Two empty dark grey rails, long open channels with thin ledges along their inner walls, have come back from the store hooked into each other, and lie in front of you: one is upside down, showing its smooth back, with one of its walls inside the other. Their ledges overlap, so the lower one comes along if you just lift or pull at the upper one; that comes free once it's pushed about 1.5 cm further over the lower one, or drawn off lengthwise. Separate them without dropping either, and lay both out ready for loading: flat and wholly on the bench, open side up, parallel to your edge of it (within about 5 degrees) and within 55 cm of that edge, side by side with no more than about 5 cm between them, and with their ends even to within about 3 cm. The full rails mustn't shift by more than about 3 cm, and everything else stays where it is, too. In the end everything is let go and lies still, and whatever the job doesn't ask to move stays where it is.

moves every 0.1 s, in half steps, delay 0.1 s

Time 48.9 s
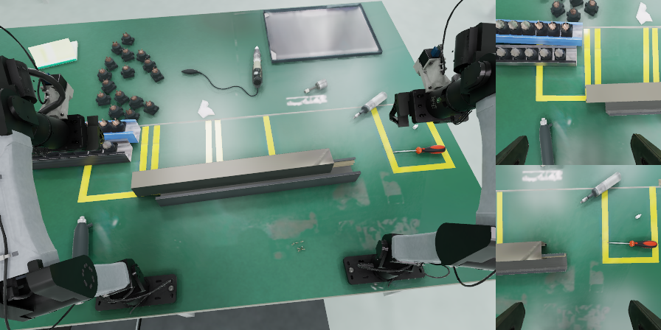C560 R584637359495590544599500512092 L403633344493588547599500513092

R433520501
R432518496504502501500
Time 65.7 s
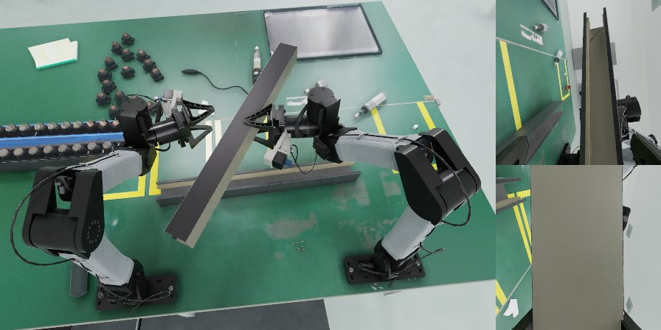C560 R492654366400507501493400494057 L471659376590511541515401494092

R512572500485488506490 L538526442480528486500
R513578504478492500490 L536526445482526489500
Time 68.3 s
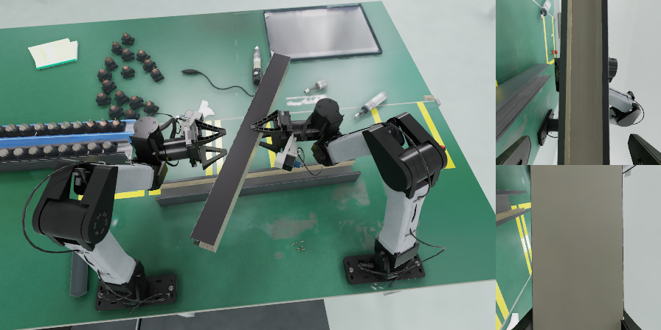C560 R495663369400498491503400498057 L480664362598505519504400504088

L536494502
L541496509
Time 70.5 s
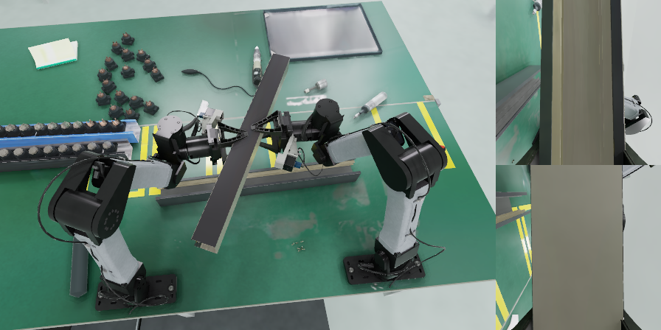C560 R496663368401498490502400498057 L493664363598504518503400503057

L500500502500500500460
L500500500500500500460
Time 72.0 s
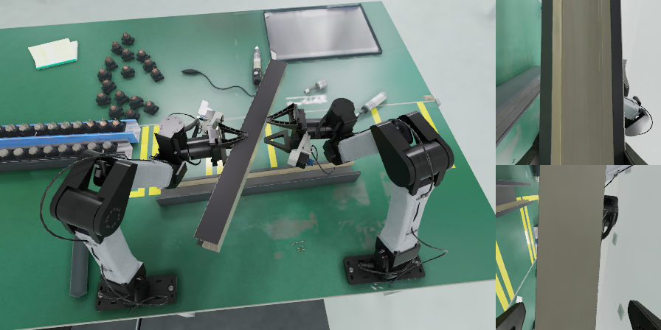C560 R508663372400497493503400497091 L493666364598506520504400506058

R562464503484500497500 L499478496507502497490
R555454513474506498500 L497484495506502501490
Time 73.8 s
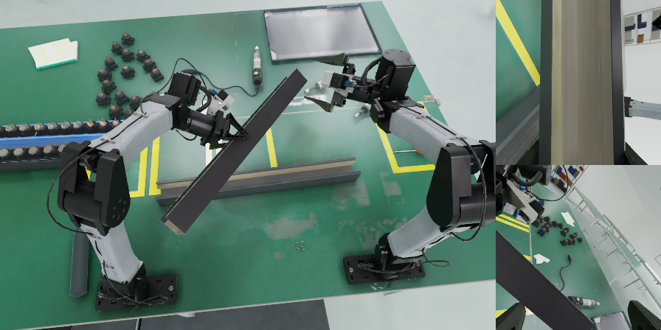C560 R535640396411513544525434571091 L490667367583556496554419476058

R547466524467536504500 L514502515543544520490
R549470523465536502500 L516506511541544521490
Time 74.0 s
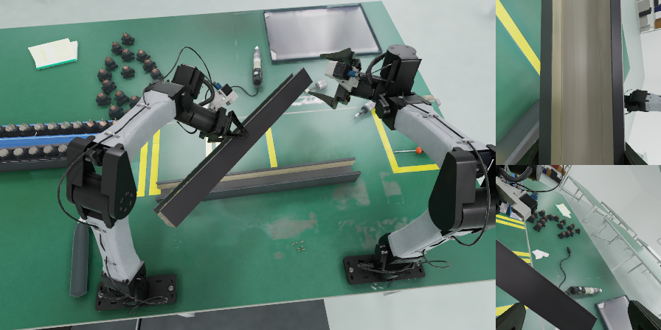C560 R538639397415518550532442575091 L490666369577563495557427463058

R550472517465536502500 L515510509539542521490
R553472513469536503500 L514512511537540521490
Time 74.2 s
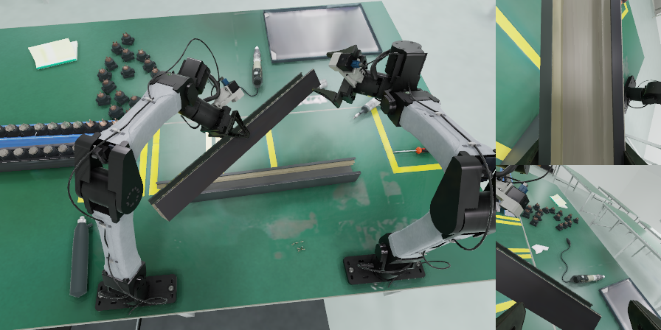C560 R542638398420524555539451578091 L491666371571570495559436450058

R554472507469538503500 L515512509537540521490
R552476503469538503500 L515514509535538520490
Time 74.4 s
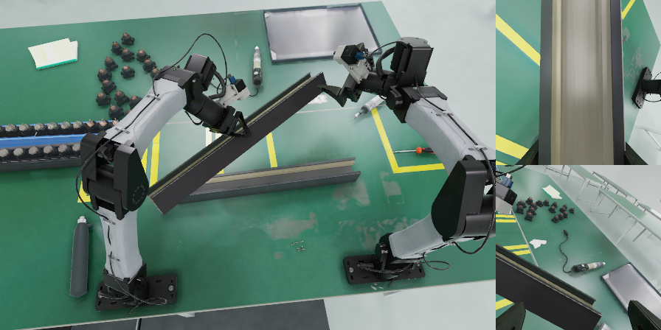C560 R546638398426530560547460578091 L491667372566575496558446439058

R553476497469538501500 L513516506535538520490
R554478493469538501500 L511518506533538520490
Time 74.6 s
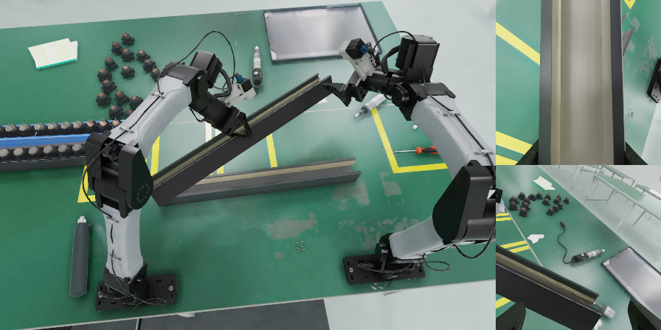C560 R550638398432536563555468577091 L492667373561579499555457429058

R557478489469538501500 L511520506535536520490
R557480485469538501500 L511520506535536520490
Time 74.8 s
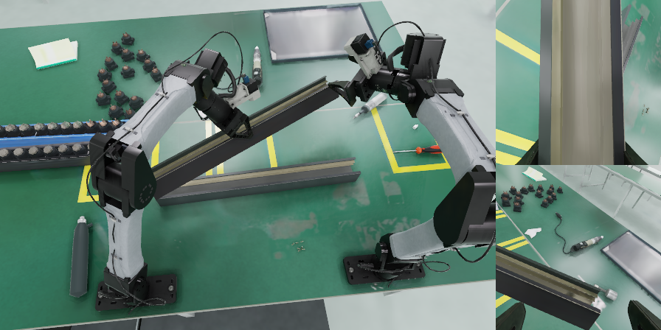C560 R554638397438543565562476575091 L493667374556583502552467421058

R557482477472538499500 L511522506537536519490
R557482473472538499500 L509522506538538517490
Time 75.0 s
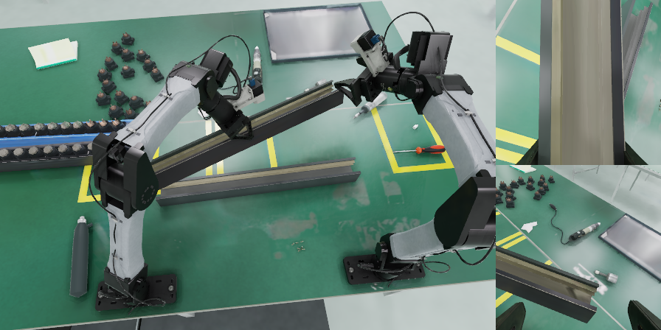C560 R558638395444550566569483570091 L494668376552585507546479414058

R557482465472540497500 L505526505532542514490
R559482463472540497500 L501530496526546515490
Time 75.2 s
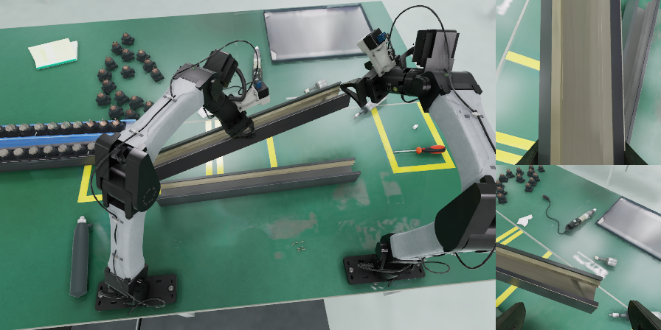C560 R563639391451557566576490564091 L495669378549586512539490409058

R558482455472540495500 L502544498517550509490
R559484453472540495500 L508564499507552505490
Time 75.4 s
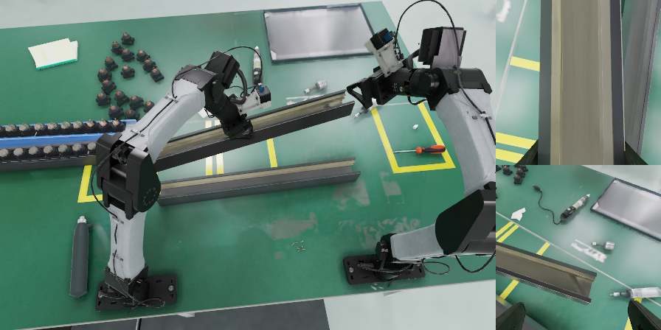C560 R567639388459564565582495557091 L495670378548587513530498405058

R553484452475538494500 L509590495500540502490
R551484452479534494500 L507602493496526499490
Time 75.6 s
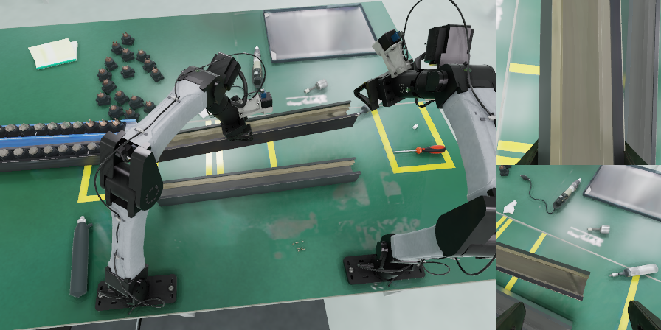C560 R571639383466570563587499549091 L496676379547588510519501402058

R542484458483528495500 L505588485495514495490
R543486449481530493500 L500588474489508496490
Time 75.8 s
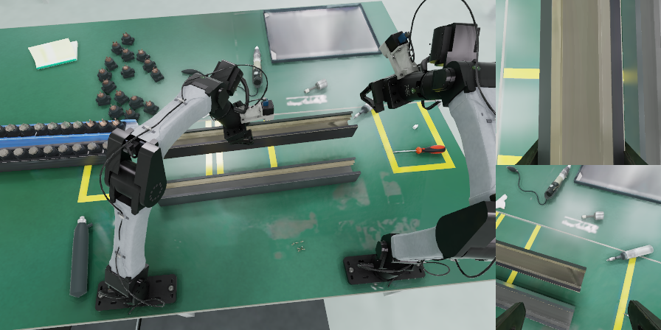C560 R574639379472574560591501542091 L497682381547587511516504401058

R547486437477534492500 L499590469486506498490
R537484452485526493500 L501564472486504498490
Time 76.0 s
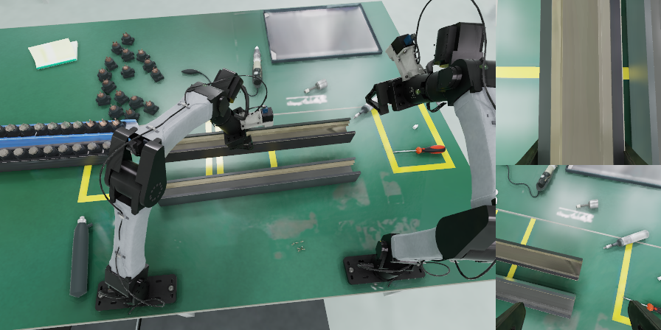C560 R577639374477580556594503534091 L496688380547587511515504401058

R536480455487524492500 L501554472486504498490
R530486452485522493500 L503550472487504496490
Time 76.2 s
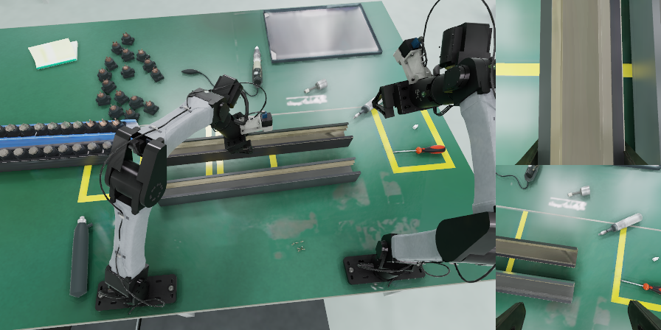C560 R580638371482582555596502528091 L496691380547588511515504401058

R531488451485522493500 L503550472487502496490
R525486462491518494500 L501546468484502497490
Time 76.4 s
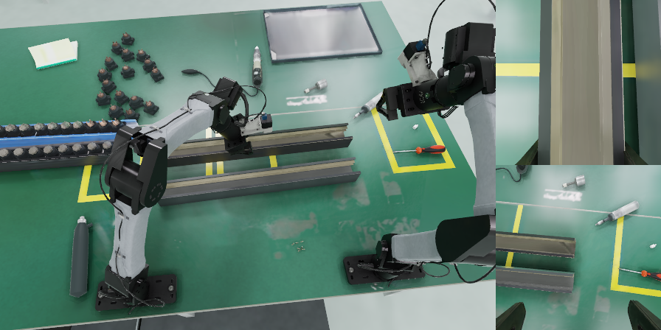C560 R582638367486585551597503523091 L496693380547587511515504401058

R520486465493514495500 L501542470484502497490
R518488469491512494500 L503540470486502498490
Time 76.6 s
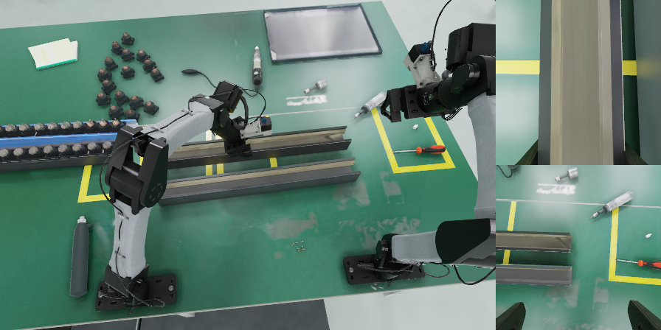C560 R583638365489586549598502518091 L496695379547587511515504401058

R515488470493510495500 L505540470487502496490
R515488474495508495500 L503538468484500497490
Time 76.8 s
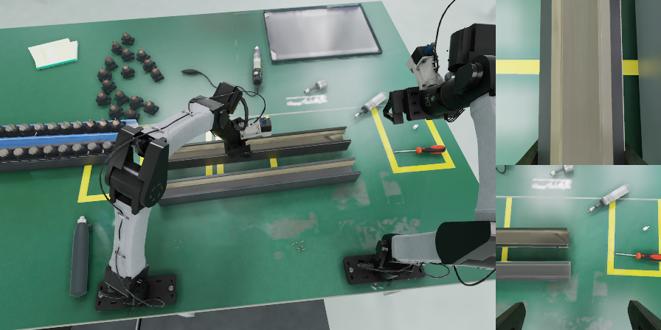C560 R584637363491588547599501516091 L496696379548587512515505401058

R513490474492508497500 L503536468484500497490
R510490475494506497500 L505532470486500498490
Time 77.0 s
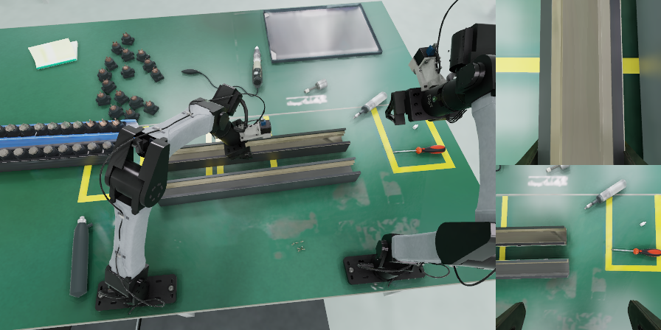C560 R585637361493589546599501513091 L496697379547587511516504401058

R507490485 L505534470486502498490
R504492489 L505538468486500498490
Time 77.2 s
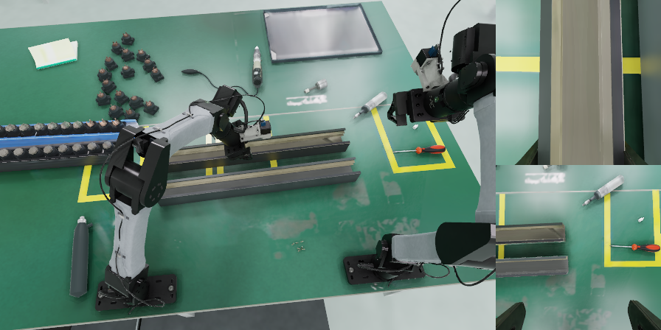C560 R586637361494589545599501512091 L496698379548587511516504401058

R502492488 L505534470486500498490
R502492488 L503530468484502497490
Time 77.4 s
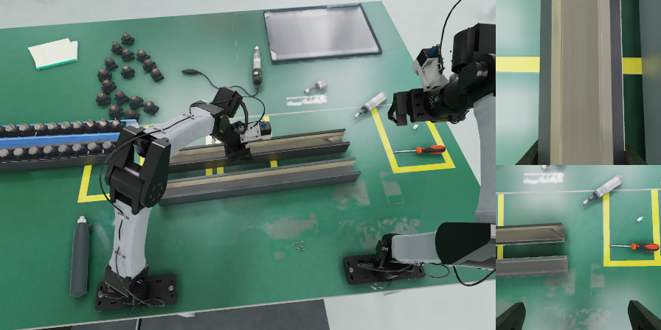C560 R586637361494589545599500512091 L496699378548587512517504401058

R502492488 L503526470486502498490
R501492494 L503524472486502498490
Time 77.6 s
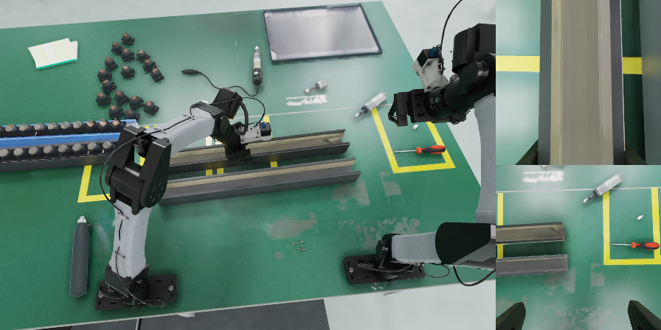C560 R586637360495589545599500511091 L496699378548587512517504401058

R501496496 L503524472486502498490
L505522472486502498490
